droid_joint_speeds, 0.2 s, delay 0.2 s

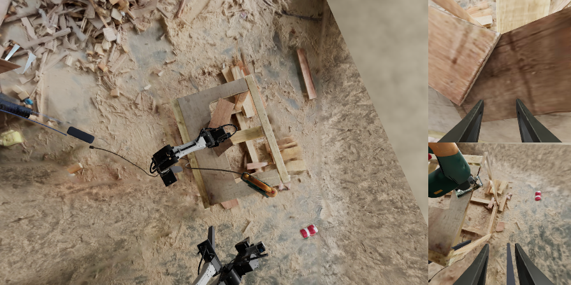R joints 5 56 56 -53 -4 5, 262 -277 903, 59 11 -80, 5 -99 -10, 40. L joints 0 104 73 -47 -8 17, 371 329 763, 19 13 -97, -27 -95 -18, 50. Camera 280 156 2164, 6 10 -99, 88 -48 0

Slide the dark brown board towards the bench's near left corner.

[0.00, 0.00, 0.00, 0.00, 0.00, 0.00, 0.57, 0.11, 0.08, 0.06, -0.01, 0.08, 0.24, 0.19]
